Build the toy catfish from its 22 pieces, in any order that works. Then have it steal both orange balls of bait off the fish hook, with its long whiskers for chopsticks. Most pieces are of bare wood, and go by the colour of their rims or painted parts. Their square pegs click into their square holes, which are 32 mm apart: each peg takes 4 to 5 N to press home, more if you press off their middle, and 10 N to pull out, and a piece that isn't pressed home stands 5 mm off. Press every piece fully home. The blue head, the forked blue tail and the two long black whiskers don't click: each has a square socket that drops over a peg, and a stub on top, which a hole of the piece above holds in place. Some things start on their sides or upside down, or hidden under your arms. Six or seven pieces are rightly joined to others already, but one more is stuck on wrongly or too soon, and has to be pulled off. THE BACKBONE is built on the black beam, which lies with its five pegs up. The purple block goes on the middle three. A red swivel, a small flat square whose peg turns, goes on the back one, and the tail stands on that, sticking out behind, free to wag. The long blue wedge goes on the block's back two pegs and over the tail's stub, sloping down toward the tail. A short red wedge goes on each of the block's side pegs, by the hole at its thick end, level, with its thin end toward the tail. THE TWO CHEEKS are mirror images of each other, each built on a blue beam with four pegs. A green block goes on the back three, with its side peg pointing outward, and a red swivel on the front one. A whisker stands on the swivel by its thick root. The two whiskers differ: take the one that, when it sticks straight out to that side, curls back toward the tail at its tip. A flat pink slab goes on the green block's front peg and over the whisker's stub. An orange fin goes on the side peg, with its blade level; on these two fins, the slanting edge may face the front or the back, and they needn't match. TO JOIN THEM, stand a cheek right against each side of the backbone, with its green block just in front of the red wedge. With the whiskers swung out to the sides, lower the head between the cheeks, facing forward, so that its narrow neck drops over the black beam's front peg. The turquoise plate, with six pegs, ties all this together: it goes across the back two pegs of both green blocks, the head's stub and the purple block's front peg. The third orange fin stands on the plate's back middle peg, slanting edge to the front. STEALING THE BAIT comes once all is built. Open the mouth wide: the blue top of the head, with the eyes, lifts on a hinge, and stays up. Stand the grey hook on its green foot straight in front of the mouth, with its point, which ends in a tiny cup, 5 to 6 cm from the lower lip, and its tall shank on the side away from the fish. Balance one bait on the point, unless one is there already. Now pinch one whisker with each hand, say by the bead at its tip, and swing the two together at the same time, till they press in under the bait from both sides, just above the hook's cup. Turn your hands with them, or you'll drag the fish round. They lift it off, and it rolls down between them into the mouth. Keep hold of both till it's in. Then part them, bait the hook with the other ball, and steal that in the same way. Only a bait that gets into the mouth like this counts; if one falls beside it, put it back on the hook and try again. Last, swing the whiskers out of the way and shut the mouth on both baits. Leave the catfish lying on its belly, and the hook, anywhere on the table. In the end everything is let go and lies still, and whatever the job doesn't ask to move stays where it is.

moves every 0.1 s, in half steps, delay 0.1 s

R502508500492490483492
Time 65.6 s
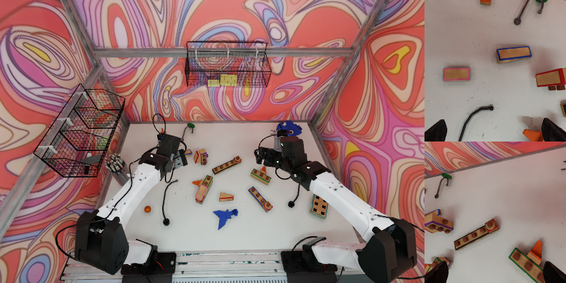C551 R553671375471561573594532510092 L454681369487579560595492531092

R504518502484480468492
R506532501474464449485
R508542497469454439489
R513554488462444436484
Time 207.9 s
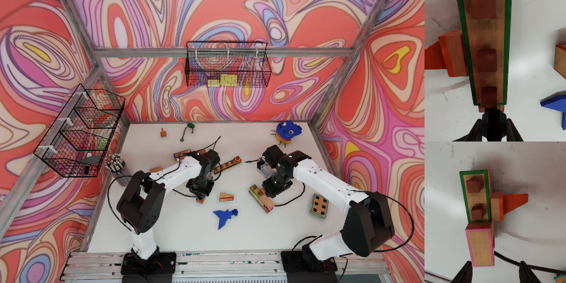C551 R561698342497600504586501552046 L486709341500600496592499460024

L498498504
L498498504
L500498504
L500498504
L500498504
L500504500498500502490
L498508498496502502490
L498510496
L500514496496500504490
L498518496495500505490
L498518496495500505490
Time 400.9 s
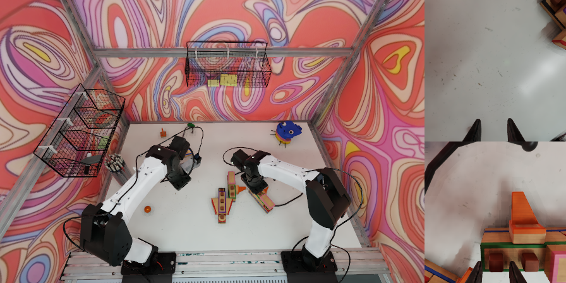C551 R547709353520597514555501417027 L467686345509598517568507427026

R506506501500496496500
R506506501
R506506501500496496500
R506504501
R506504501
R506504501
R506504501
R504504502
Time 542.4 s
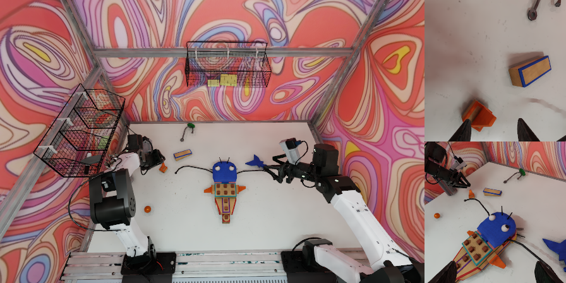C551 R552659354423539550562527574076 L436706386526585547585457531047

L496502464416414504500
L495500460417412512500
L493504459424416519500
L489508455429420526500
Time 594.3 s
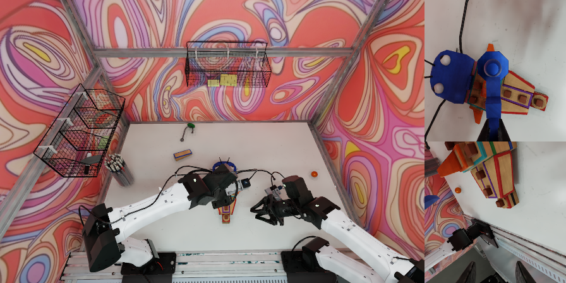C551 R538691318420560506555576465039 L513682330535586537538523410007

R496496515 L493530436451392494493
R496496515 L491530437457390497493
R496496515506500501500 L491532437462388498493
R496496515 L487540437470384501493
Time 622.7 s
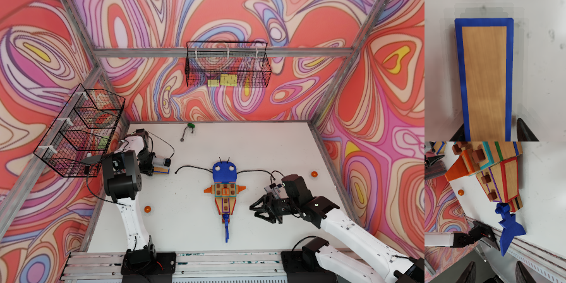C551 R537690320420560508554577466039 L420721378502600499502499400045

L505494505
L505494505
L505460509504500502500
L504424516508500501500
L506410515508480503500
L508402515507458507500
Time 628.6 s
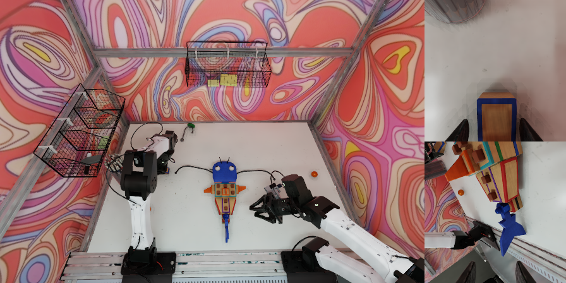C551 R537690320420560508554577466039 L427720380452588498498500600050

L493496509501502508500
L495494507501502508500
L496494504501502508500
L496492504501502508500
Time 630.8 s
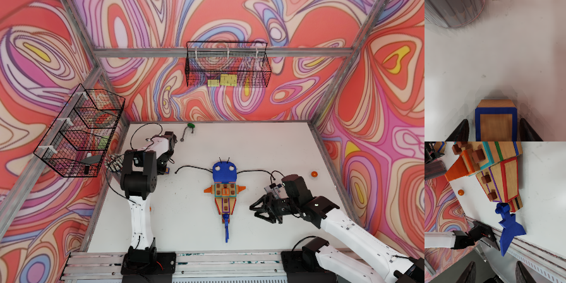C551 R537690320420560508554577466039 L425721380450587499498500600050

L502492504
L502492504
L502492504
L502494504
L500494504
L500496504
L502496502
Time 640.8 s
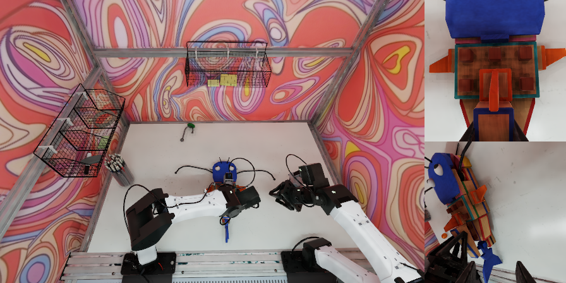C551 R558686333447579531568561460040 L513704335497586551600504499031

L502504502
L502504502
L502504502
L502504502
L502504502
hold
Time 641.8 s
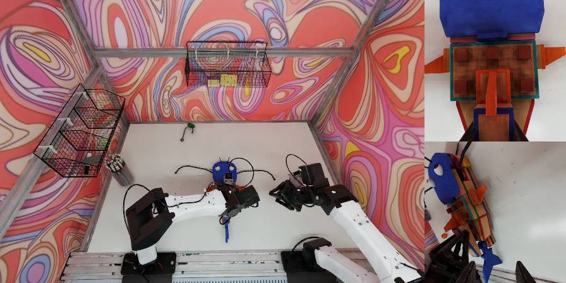C551 R558686333447579531568561460040 L514705335499586550600502498031

L500494500
L500494500
L498500500
L498506498500500502490
L498508498
L498510500498500504490
L498512500
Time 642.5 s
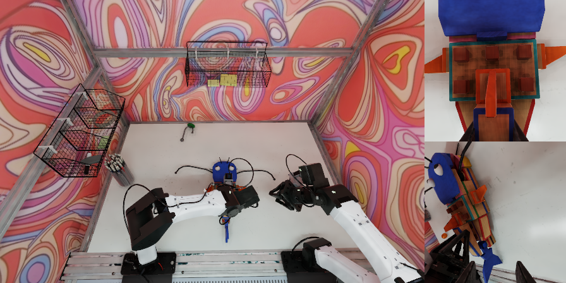C551 R558686333447579531568561460040 L514706335499587550600502498031

L496514498499500506490
L496516498497498506490
L496514498499498506490
L496514498499498506490
L498512500
L498512500
L498512498
L498512498
L498512500
L498512500
L496512500
L496512498
L498512498
L498512498
L496512498
L498516498
L496520498497500506490
L496522498497500506490
L496526496497500508490
L494528497497500508490
L494528497495500509490
L494528497495500509490
L494528497495500509490
L494528497495500509490
L494528497495500509490
L494528497497500508490
L494528497497500508490
L494528497495500509490
L494528497495500509490
L494528497497500508490
L494528497497500508490
L494528497495500509490
L494528497497500508490
L494528497497500508490
L494524497497500508490
L494520497499500508490
L486532487493500513490
L480546480488500516490
L475558473482502520490
L470568465478504523490
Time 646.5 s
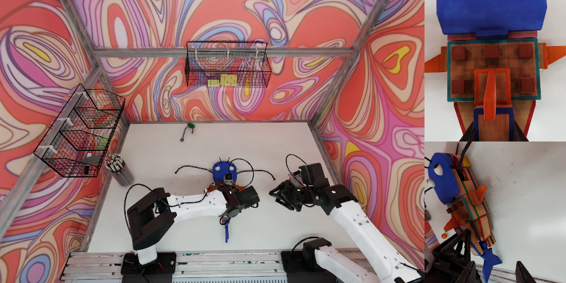C551 R558686333447579531568561460040 L514708335497587550600503499031

L463568456475504523490
L454576449469504528490
L445586440465504530490
L438596431460504535490
L428606422454504538490
L433602423454504538490
L426608416450504540490
L426604416450504538490
L426602416450504538490
L428602416450504538490
L426602416450504538490
L426602416450504538490
L426602416450504538490
L426602416450504538490
L426602416450504538490
L428602416450504538490
L428602416450504538490
L426602416450504538490
L426602416450504538490
L426602416450504538490
L500500500500500500490
hold
L493516495496500504490
L493518493495500505490
L493518493495500505490
L493518493495500505490
L493518493495500505490
L493518493495500505490
L493518493495500505490
L493518491496500504490
L493520491498500502490
L484534482493502507490
L477548473487502512490
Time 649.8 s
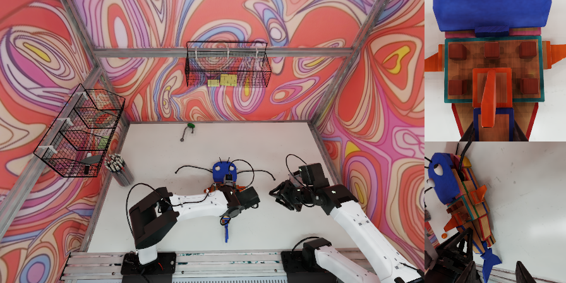C551 R558686333447579531568561460040 L514708335498587550600503499031

L468556466482502516490
L461570456474504521490
L452580447469504526490
L442592438465504530490
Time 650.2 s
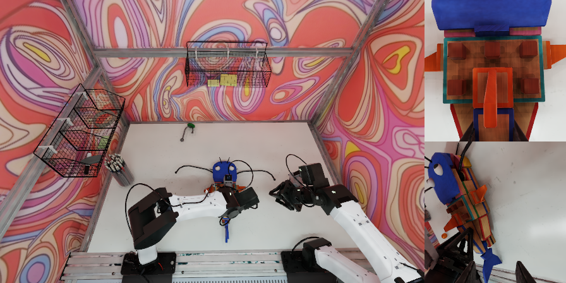C551 R558686333447579531568561460040 L514708335499586550600502499031

L433602429460504535490
L426610420454504538490
L417618411449504542490
L410624402443504545490
L401628391437504548490
L390636382432504552490
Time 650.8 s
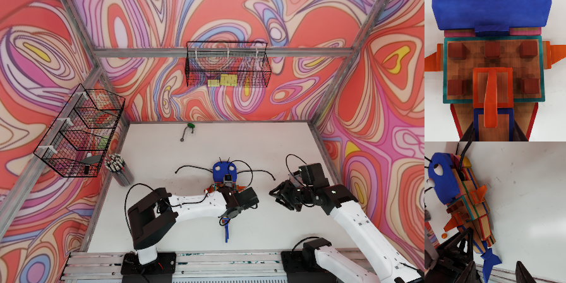C551 R558686333447579531568561460040 L514708335499586550600502499031

L389638380436504552490
L389640378440506553490
L389638378440506553490
L385638381440504553490
L388636384434502554490
L390634388430502555490
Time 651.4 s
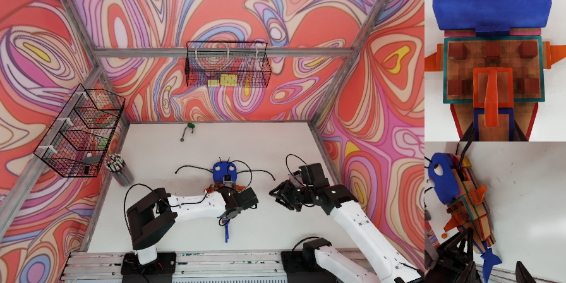C551 R558686333447579531568561460040 L514708335500586551600501499030

L392632390428502553490
L396632387424502553490
L396632387426502553490
L394632388425502551490
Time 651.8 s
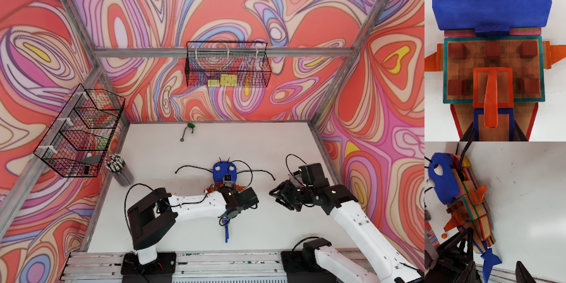C551 R558686333447579531568561460040 L514708335499587550600502499030

L414612405442502541490
L433594425458504533490
L451570445471504526490
L470546465482502516490
L484528482491502511490
L494512497501500506490
L491514495499500506490
L493516493499502506490
L493516493497502506490
L491516493497500506490
L491516491497502506490
L491516491497502506490
L491516491497502506490
L491516491497502506490
L491516491497500506490
L491516491497500506490
L491516491497502506490
L491516493497502506490
L491516491497502506490
L491516491497502506516
L491516491497502506516
L491516491497502506515
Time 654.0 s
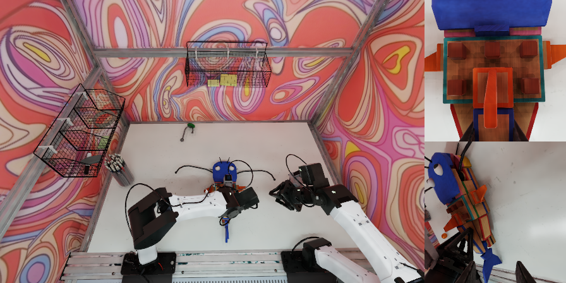C551 R558686333447579531568561460040 L513710334498587549600503499045

L497508494
L500502496
L500502496
L505472489502500498500
L510440481503500494500
L506402481500500496500
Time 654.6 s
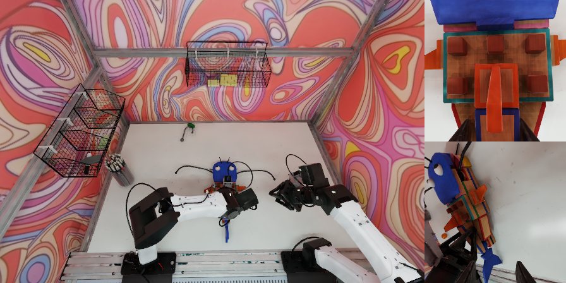C551 R558686333447579531568561460040 L513710334497587549600505499045

L502366486497498494500
L493356525484494498500
L472370556468494506500
L449414599450494504500
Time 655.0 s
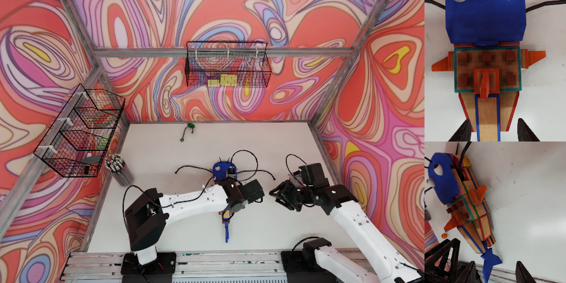C551 R558686333447579531568561460040 L516689338501589546600498501045

L433464617436500503500
L433504615429512494500
L448512609431522478500
L471526582444528470500
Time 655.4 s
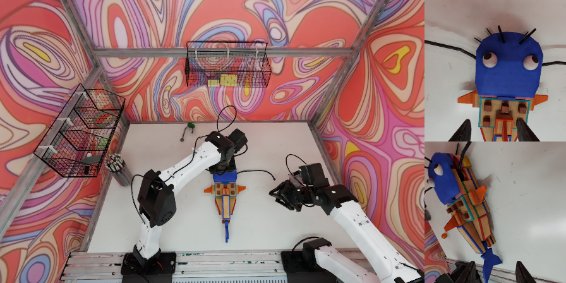C551 R558686333447579531568561460040 L504686369505598517599493509045

L489536558458528465500
L505540507471526475500
L522532481484520482500
L527520475491514489500
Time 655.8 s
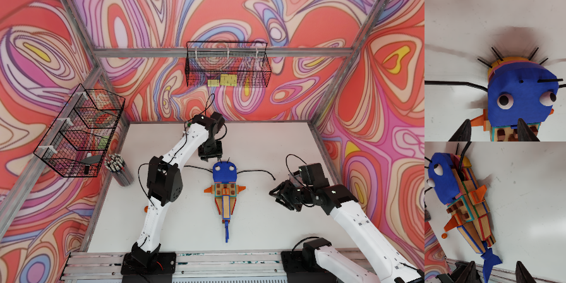C551 R558686333447579531568561460040 L500693375515599502599485504045

L524516481495508493500
L521496493501506494500
L517494494502504496500
L515490492
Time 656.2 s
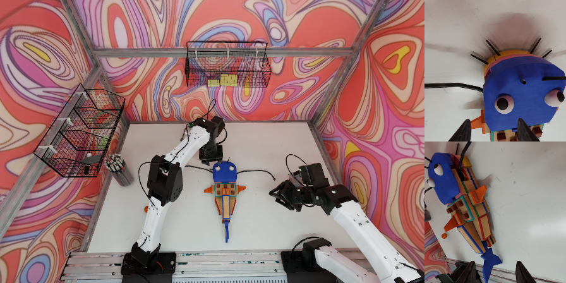C551 R558686333447579531568561460040 L501696374516599499599484502045

L515490492
L513490492
L513490492
L513490492
L513490492
L513490492
L513490492
L513490492
L513490492
L513490492
L511490493
L507490495
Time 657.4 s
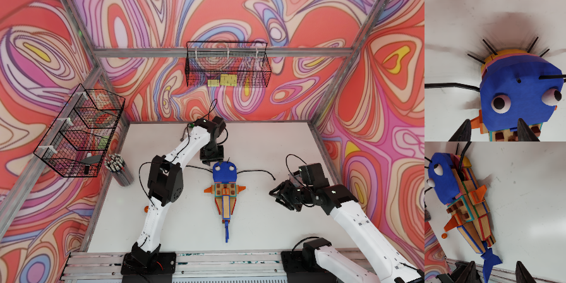C551 R558686333447579531568561460040 L503696373517599499599483501045

L502492498
L500492500
L500492500
L500492500
L500492500
L500492500
L500492500
L500492500
L500492500
L500492500
L504502502502498496500
L508510503503498494500
L508522503503498494500
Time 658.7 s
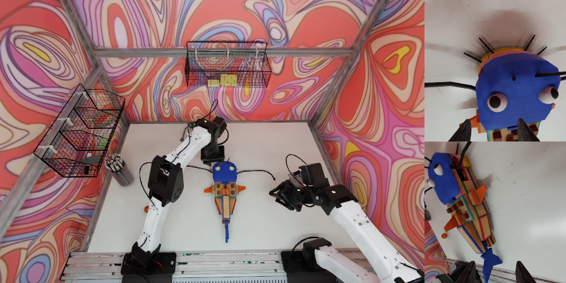C551 R558686333447579531568561460040 L504697373518598498598482500045

L508522501
L509516505505498495500
L509508507505498495500
L509506505506498497500
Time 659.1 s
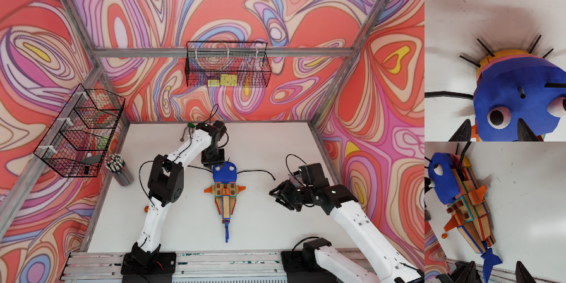C551 R558686333447579531568561460040 L504702373518598498598482501045

L508506503
L506510499
L504508500
L500504500
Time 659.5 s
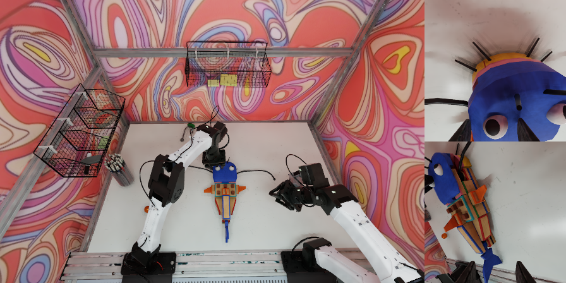C551 R558686333447579531568561460040 L505704373519598498598481500045

L500502502500498500500
hold
hold
hold
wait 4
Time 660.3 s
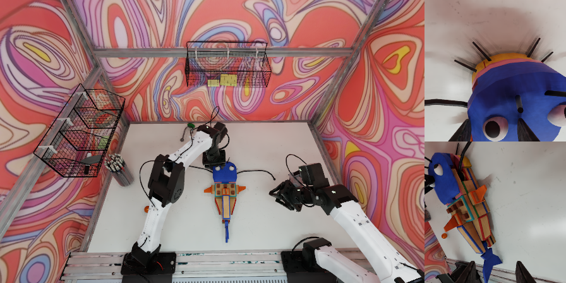C551 R558686333447579531568561460040 L505704373519598499598481501045

hold
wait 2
L500496502
L500490502
L498492502
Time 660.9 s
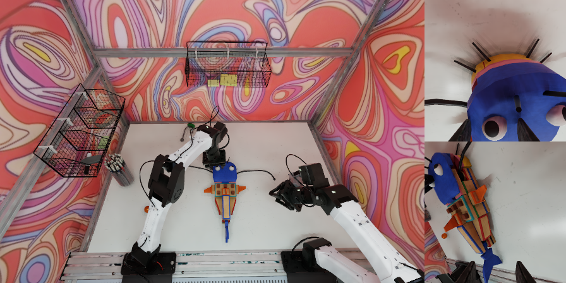C551 R558686333447579531568561460040 L506703374520598500598480501045

L496498496
L495506493
L495508493
L495508493
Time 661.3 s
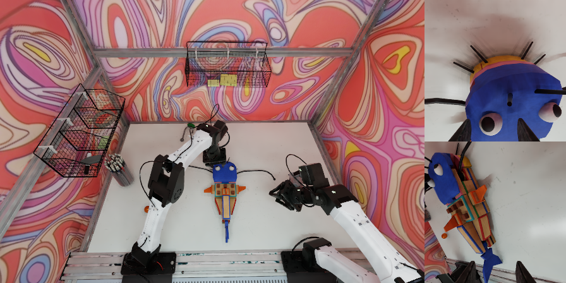C551 R558686333447579531568561460040 L506702374520598500598480501045

L495508495
L495508495
L495508495
L495508495
L495508495
L495508495
L495508495
L495506495
L496506496
L496508496
L496506496
L498506496
L498506496
L498506496
L496506496
L496506496
L496506496498500502495
L498508496498500502495
L498508496498500502490
L496506496498500502490
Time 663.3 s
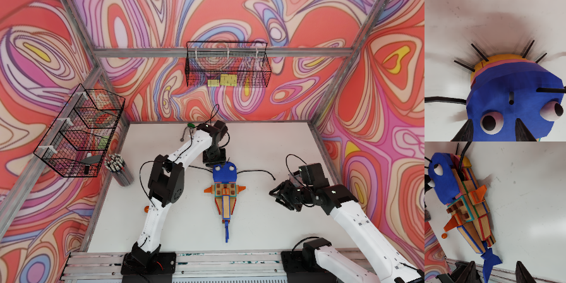C551 R558686333447579531568561460040 L506702374520598500598480501038

L496506496498500502490
L496506496498500502490
L496508496498500502490
L496506496498500502490
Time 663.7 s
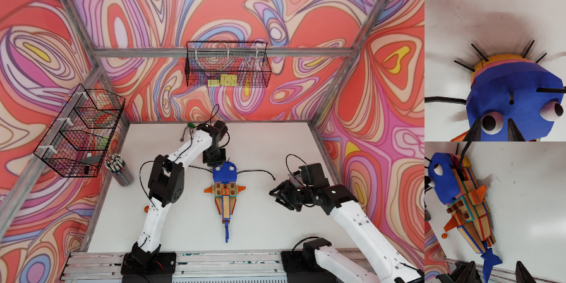C551 R558686333447579531568561460040 L506702374520598500598480501023

L498506496498500500490
L500506496498500500490
L500506496498500500495
L500506496498500500495
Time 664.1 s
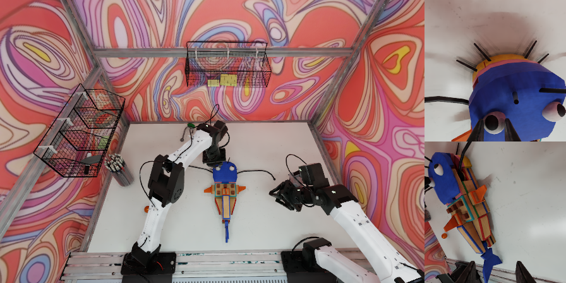C551 R558686333447579531568561460040 L505702374519598500598481501021

L500506496498500500495
L500506496498500500505
L501496506508500497500
L502484514520500496500
L502476518534498496500
L505466522544498497500
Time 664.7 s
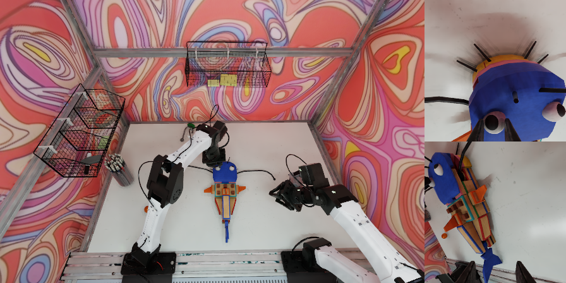C551 R558686333447579531568561460040 L505702374521598504598479501021

L509452525560496497500
L511440527574496497500
L509432521578494497500
L507424521580492495505
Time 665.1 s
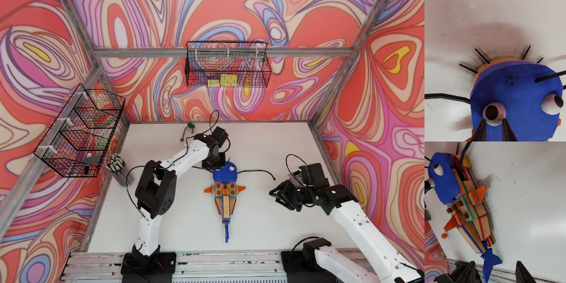C551 R558686333447579531568561460040 L505700370519595526598481495016

L507420525582490494500
L500500500500500500505
L500500500500500500505
L498504504
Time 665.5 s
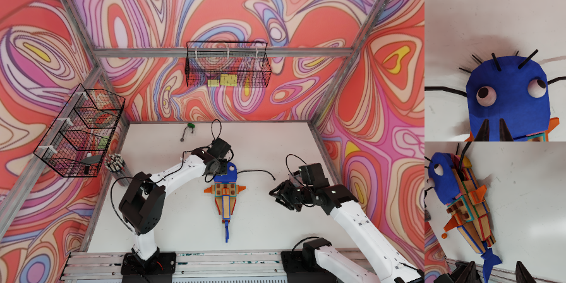C551 R558686333447579531568561460040 L507698369520590539598482491008

L489502493502498502505
L494488501
L496482504506498497505
L497482506506498497505
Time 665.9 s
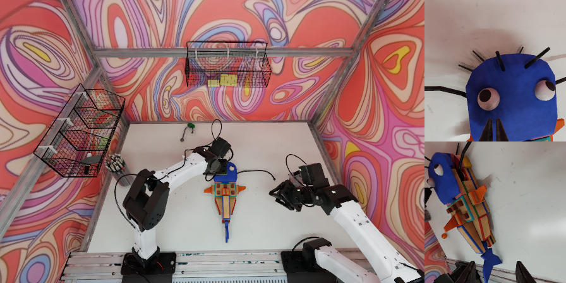C551 R558686333447579531568561460040 L506700368519591538598483492002

L497482506508500497500
L498482504508500497505
L498482504508500497500
L499478506508500497500
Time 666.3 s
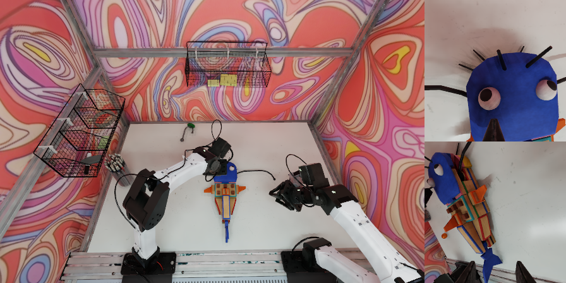C551 R558686333447579531568561460040 L506701368519591537598483492000

L499478508508500497500
L501478508508500497500
L498454516492500497517
L493432525475502497517
L488420534457502497530
L475438523443502499519
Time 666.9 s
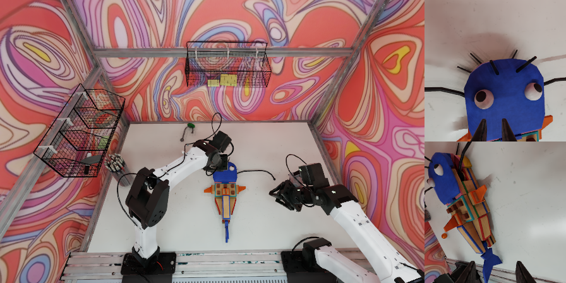C551 R558686333447579531568561460040 L508690374522592533597478494025

L469488492442504503517
L474522467444506505508
L479534454459506507505
L488524465472506505500
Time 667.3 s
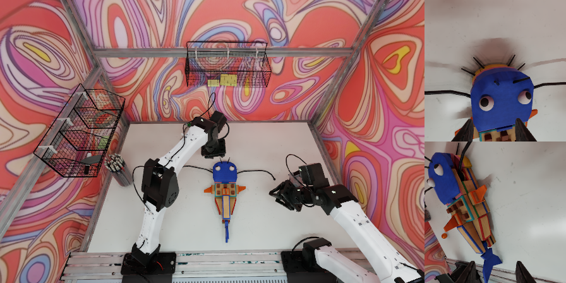C551 R558686333447579531568561460040 L505689376522597510598478500042

L489510479486504504500
L493500493494504501500
L494498501
L496498504
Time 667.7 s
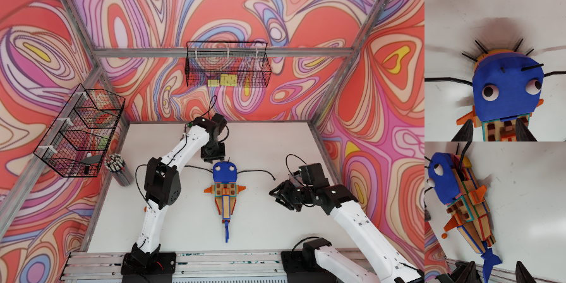C551 R558686333447579531568561460040 L504690373521598504598479500042

L495498505
L495498505
L495498507
L495498507
L495498507
L495498507
L495498507
L495498507
L495498507
L497514508
L501528508
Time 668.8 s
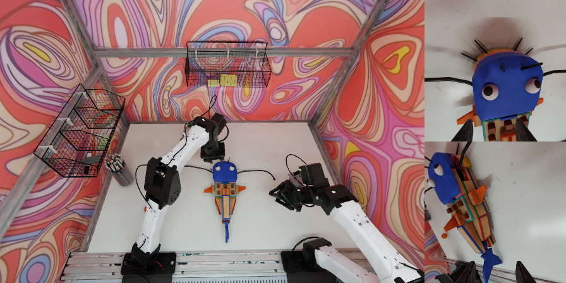C551 R558686333447579531568561460040 L504690373521598504598479499042

L503532508
L504536504
L504534504
L506532503
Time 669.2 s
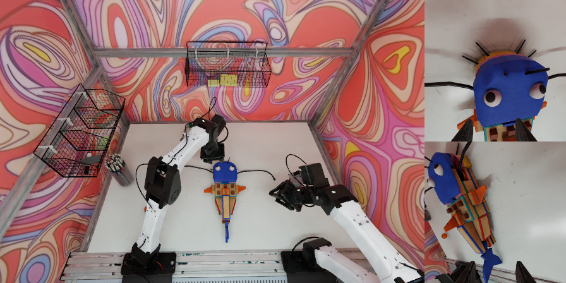C551 R558686333447579531568561460040 L504694374521598504598479499042

L508530503
L506524503
L506526501
L508528499
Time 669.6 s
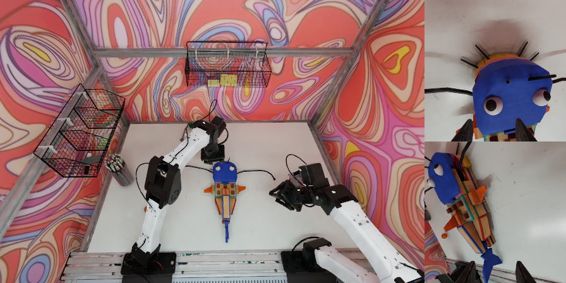C551 R558686333447579531568561460040 L505696375521598504598479499042

L508528497
L506524497
L506518497
L506514497
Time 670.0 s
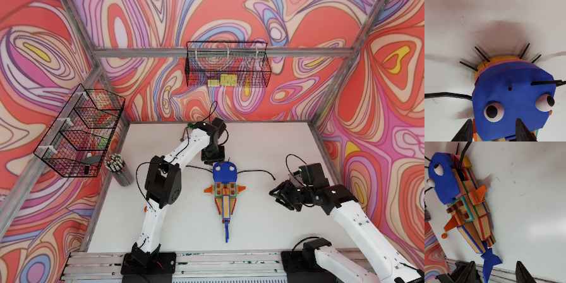C551 R558686333447579531568561460040 L505698375521598504598479499042

L505514495
L505514495
L503514494
L503514494
L503514494
L505512493
L505512493
L505512493
L504512496
L503512494
L502512496
L504510496
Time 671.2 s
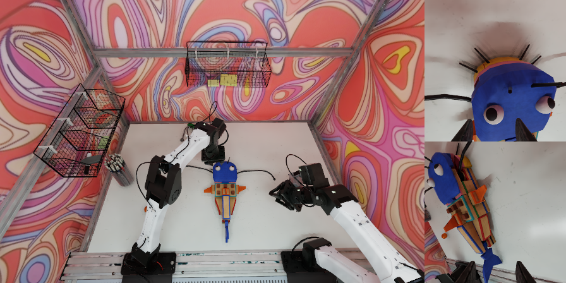C551 R558686333447579531568561460040 L505699375521598504598479499042

L504508496
L504508496
L502508498
L502508498
L502508496
L504508496
L504508496
L504508496
L502508496
L502508496
L504508498
L506508497
L506508497
L504506498
L504504498
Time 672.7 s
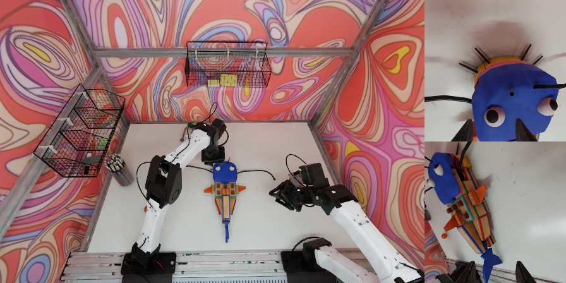C551 R558686333447579531568561460040 L505699375521598504598479499042

L504504500
L504504498
L504504498
L504504500
L504504500
L504504498
L504504500
L504504500
L504502500
L504504498
L506504497498500498500
L506504499
L506504497
L506502499
L506498499
